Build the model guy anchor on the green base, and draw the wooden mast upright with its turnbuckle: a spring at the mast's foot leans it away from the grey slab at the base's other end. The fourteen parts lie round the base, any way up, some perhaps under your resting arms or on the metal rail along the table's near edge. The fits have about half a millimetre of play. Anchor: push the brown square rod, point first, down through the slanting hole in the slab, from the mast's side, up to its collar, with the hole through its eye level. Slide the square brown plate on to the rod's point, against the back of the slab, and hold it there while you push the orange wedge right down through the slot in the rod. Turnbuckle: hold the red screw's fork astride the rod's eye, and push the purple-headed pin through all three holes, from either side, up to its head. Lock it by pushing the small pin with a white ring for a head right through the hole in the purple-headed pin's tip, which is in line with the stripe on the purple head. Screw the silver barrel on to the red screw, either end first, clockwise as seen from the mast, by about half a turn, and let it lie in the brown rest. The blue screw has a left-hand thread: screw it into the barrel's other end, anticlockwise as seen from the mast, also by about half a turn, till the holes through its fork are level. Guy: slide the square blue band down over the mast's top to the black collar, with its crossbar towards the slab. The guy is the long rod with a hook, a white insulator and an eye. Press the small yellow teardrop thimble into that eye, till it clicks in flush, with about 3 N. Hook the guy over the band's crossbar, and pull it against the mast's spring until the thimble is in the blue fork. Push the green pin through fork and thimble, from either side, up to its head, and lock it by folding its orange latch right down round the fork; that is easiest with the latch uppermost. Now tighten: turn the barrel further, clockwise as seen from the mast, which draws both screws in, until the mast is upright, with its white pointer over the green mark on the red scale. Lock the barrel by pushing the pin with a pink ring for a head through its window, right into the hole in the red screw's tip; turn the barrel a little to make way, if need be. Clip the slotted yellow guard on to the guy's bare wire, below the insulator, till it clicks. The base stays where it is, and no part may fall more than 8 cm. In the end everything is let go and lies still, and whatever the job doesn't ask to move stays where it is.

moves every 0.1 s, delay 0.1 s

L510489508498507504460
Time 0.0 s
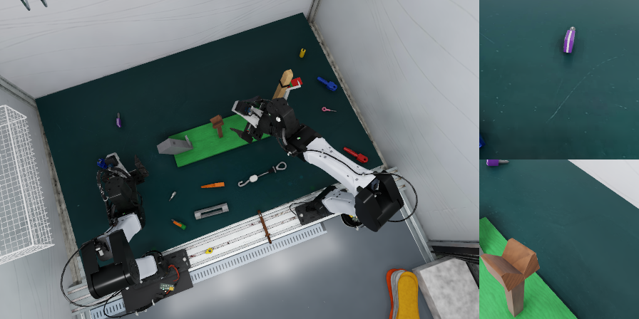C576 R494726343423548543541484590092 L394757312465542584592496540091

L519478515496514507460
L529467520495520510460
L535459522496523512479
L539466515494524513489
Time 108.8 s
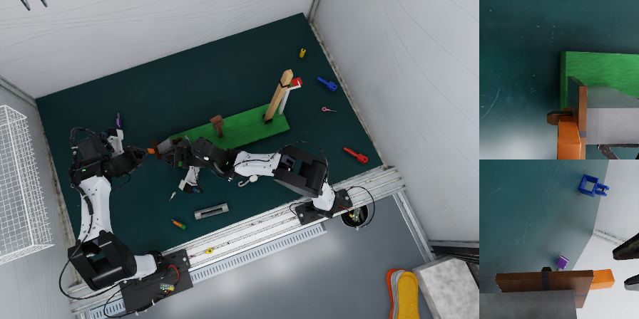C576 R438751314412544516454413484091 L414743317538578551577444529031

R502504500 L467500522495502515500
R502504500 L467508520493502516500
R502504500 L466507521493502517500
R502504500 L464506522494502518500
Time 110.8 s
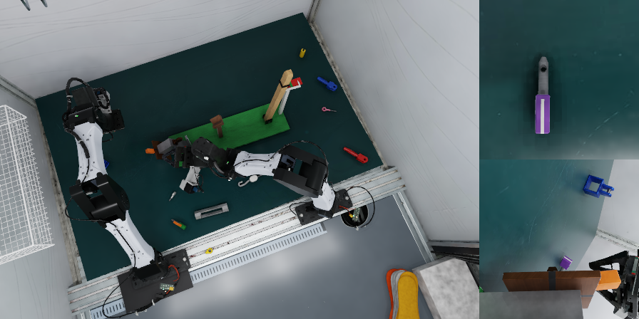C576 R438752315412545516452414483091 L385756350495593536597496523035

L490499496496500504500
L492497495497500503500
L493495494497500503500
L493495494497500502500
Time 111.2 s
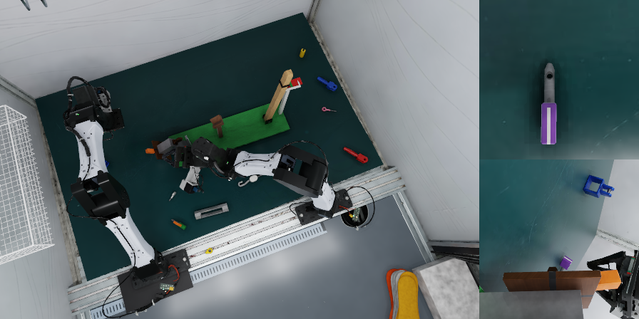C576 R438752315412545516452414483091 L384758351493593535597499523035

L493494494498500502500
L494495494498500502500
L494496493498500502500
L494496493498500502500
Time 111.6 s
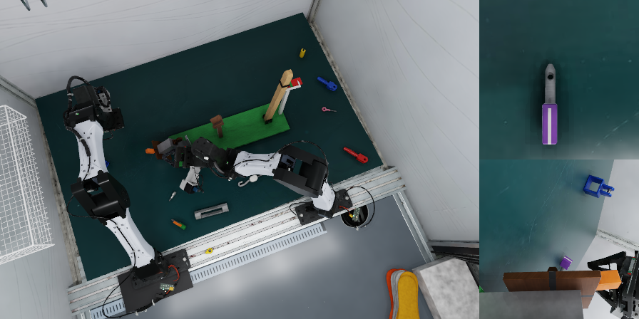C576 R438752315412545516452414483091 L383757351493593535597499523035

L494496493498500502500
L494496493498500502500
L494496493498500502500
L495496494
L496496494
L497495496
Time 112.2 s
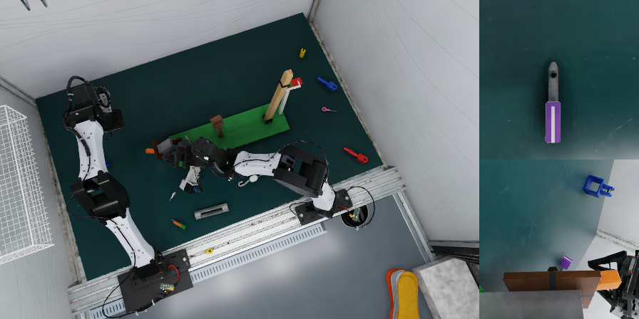C576 R438752315412545516452414483091 L383757351492594534598501522035

L498495497
L498495497
L498495498
L498495498
L499495498
L499495498
L498495498
L498495498
L498495498
L498495498
L498495498
L499495499
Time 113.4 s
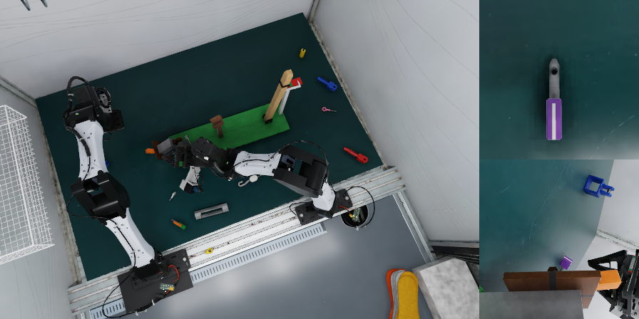C576 R438752315412545516452414483091 L383758350492594533598501522035

L499495499
L499494500
L499494500
L499494501
L499494501
L499494501
L495503503
L492511505
L490517506
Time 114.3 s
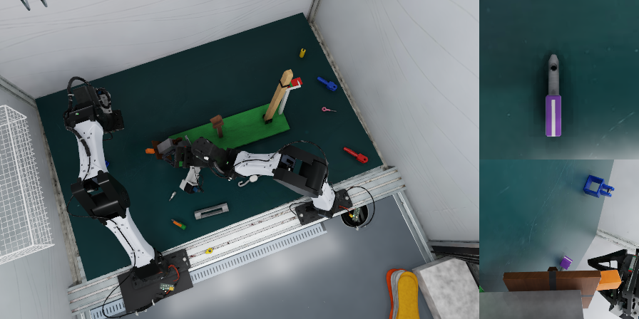C576 R438752315412545516452414483091 L383758350492594532598501522035

L491517505
L493521505
L495524504
L496521504
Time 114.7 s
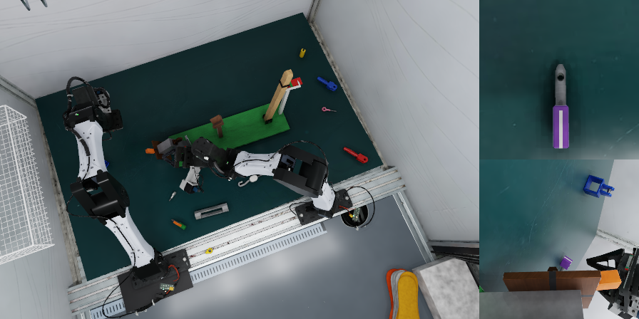C576 R438752315412545516452414483091 L382759351491594534598502522035

L497521504
L497520504
L497519504
L497520504
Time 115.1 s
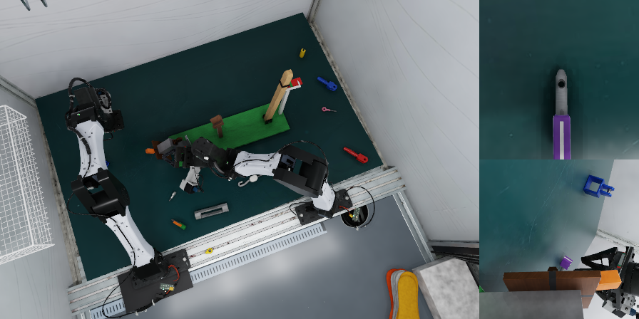C576 R438752315412545516452414483091 L381762352491594534598502522035

L497521504
L498521505
L498519503
L498516502
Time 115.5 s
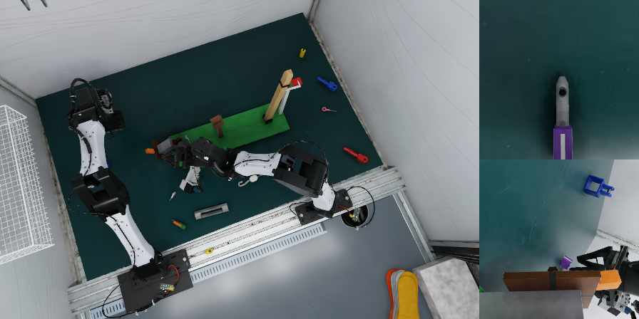C576 R438752315412545516452414483091 L381765353491594534598502522035

L498512502
L499511502
L499512502
L499512501
L499512501
L499512501
L499512501
L499512501
L499512501
L499512501
L499512501
L499512501
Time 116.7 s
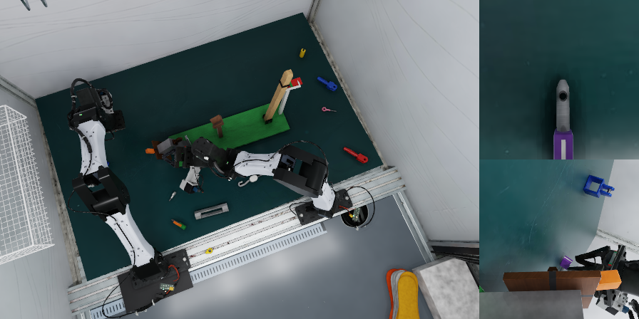C576 R438752315412545516452414483091 L381765353491594534598502522035

L499511501
L499507500
L499503500
L499502500
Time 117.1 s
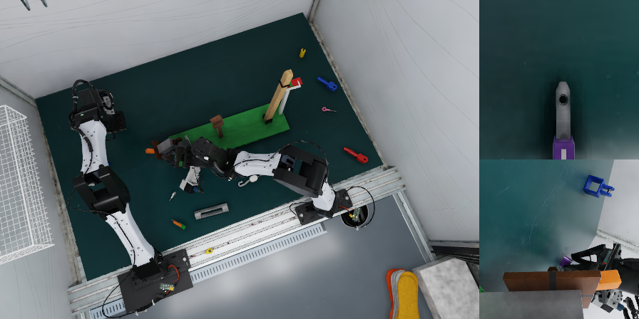C576 R438752315412545516452414483091 L381768353491594533598501522035

L499502500
L499502500
L499502500
L499502500
L499502500
L499502500
L499502500
L499502500
L499502500
L499502500
L499502500
L499502500500500500464
L499502500500499500464
L499502499500499500486
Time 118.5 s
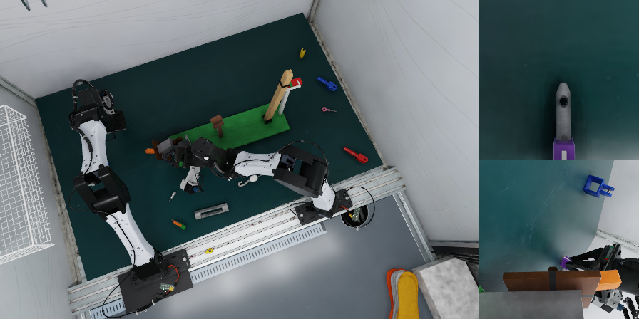C576 R438752315412545516452414483091 L381768354491594533598502522012

L500502499500500500491
L500502499500500500491
L500502499500500499491
L500502498
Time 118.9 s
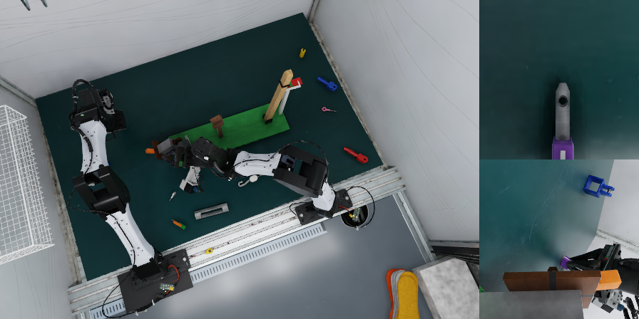C576 R438752315412545516452414483091 L380768354491594534598502522010

L500502498
L500502498
L500502498
L500502498
L500502498
L500502498
L500502498
L500502498
L500502498
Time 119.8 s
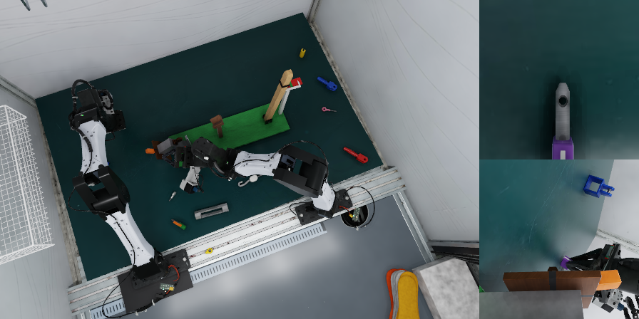C576 R438752315412545516452414483091 L380768354491594534598501522010

L501502498
L501487498
L501472498
L501472498
L500475501
L500485500
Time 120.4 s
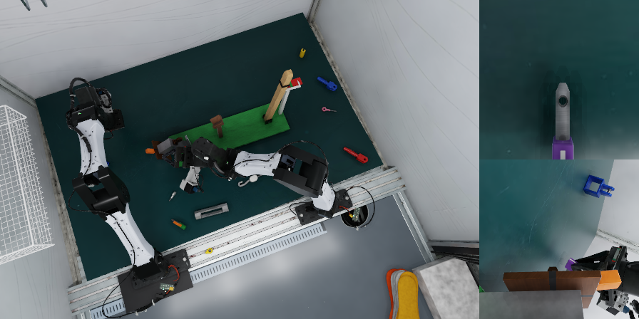C576 R438752315412545516452414483091 L380764354492594533598501522010

L500489499
L499488501
L499487502
L499487503
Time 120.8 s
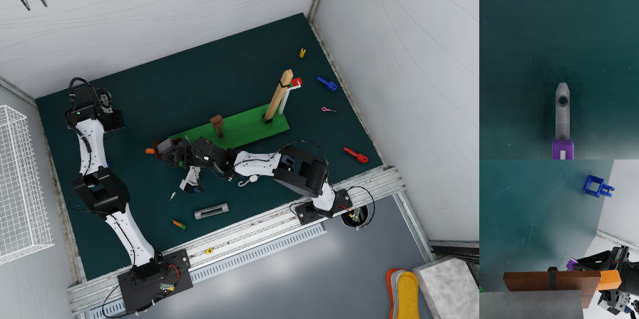C576 R438752315412545516452414483091 L381764353492594532598501522010

L499487504
L499488504
L499489504
L499490503
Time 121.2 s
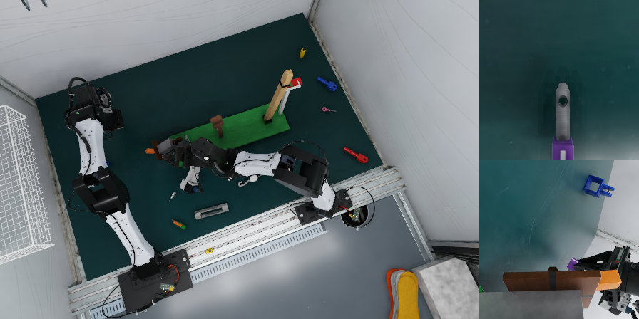C576 R438752315412545516452414483091 L381763353492594532598501522010

L499490503
L499490504
L499490503
L499490503
L499490503
L499490503
L499490503
L499490503
L499490503
L500492502
L500494501
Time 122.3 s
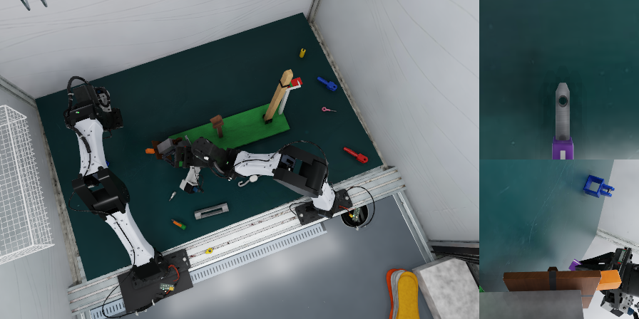C576 R438752315412545516452414483091 L380762353492594533598501522010

L500496500
L500496501
L500496501
R515498498495506497460 L500496501
R529497497491512494460 L500497501
